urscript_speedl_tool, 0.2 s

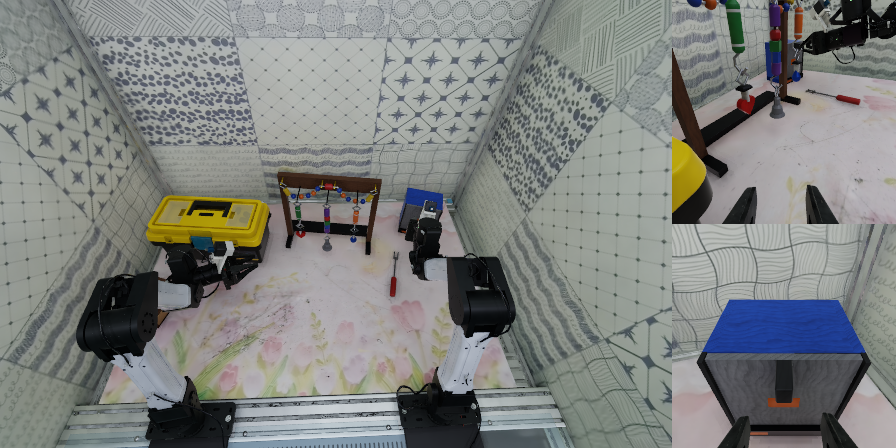R 305 736 633, 23 27 93, 97 -1 -24, 43. L -239 737 466, 90 9 42, 43 -1 -90, 31. Camera 876, 1 77 64, 100 -2 0

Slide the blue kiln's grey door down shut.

speedl(in_tool([0.001, 0.001, -0.041, 0.01, -0.02, -0.01]), a=5) # right
rq_move(121) # right
speedl(in_tool([0.000, 0.000, 0.000, 0.00, 0.00, 0.00]), a=5) # left
rq_move(163) # left
